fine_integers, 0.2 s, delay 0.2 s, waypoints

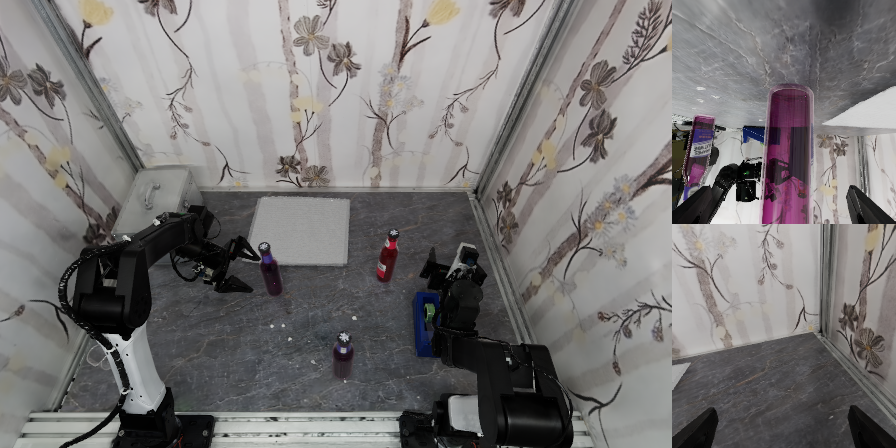R 358 -353 164, 97 -21 -9, -21 -97 -9, 94. L 351 156 99, -8 -78 -62, 100 -6 -6, 94. Camera -125 -56 883, 63 -1 -77, 0 -100 1
35786,-35320,16352,22316,-3348,20664,9440,35066,15590,9870,17292,16779,-8981,9440

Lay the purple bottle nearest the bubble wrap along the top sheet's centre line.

35788,-35320,16358,22315,-3348,20666,9440,35163,12299,9913,17375,16540,-8501,9440
